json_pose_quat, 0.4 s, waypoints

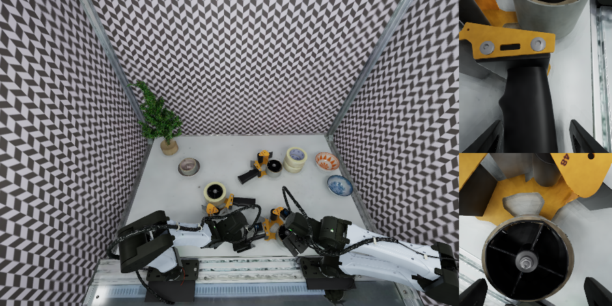R 99 -180 77, 25 13 -96, 60 -80 5, 95. L 111 -10 29, 9 -67 -73, -99 -13 0, 67. Camera -115 77 881, 63 0 -78, -1 -100 -1
{"right": {"position": [0.099, -0.180, 0.077], "rotation": [0.022, -0.938, -0.318, -0.139], "gripper": 0.095}, "left": {"position": [0.111, -0.010, 0.029], "rotation": [0.241, 0.701, -0.613, 0.274], "gripper": 0.067}}

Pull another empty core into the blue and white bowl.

{"right": {"position": [0.118, -0.159, 0.058], "rotation": [0.036, -0.933, -0.325, -0.150]}, "left": {"position": [0.113, -0.011, 0.029], "rotation": [0.240, 0.703, -0.610, 0.276], "gripper": 0.056}}
